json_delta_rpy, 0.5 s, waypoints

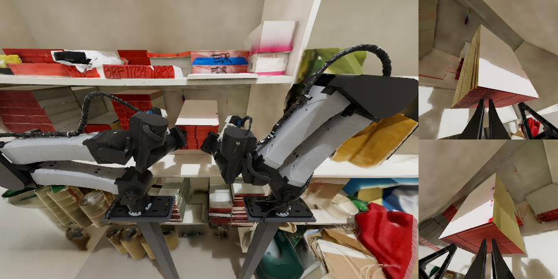R 160 -8 201, 97 26 3, 23 -78 -58, 10. L 161 99 207, 94 -32 -13, -20 -83 53, 9. Camera -247 0 413, 87 0 -49, 0 -100 0

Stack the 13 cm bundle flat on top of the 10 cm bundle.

{"right": {"position": {"x": 32.8, "y": 2.1, "z": 50.5}, "rotation": {"roll": 12.0, "pitch": -1.1, "yaw": -3.2}}, "left": {"position": {"x": 28.9, "y": 4.5, "z": 57.1}, "rotation": {"roll": -25.5, "pitch": 3.0, "yaw": 7.0}, "grip": 0.11}}
